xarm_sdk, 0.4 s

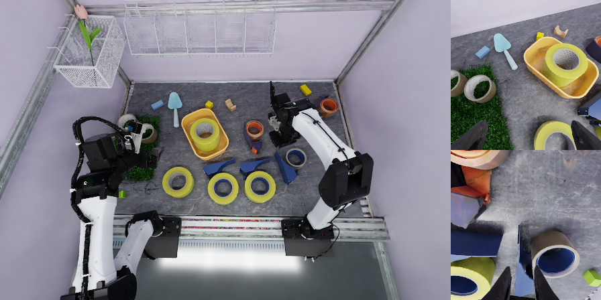R 322 -203 113, -3 -6 -100, 36 -93 4, 24. L 266 288 233, 71 -25 -65, -33 -95 0, 91. Camera 0 0 851, 38 3 -93, 2 -100 -3
right.set_servo_cartesian([322.4, -203.3, 113.4, 177.5, 2.7, 20.9])
right.set_gripper_position(225)
left.set_servo_cartesian([265.5, 288.5, 232.8, 179.7, -49.2, -18.7])
left.set_gripper_position(840)

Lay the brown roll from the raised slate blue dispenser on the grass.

right.set_servo_cartesian([312.3, -200.4, 107.3, 179.5, 6.0, 21.2])
right.set_gripper_position(217)
left.set_servo_cartesian([265.8, 288.6, 233.1, 179.7, -49.2, -18.8])
left.set_gripper_position(848)
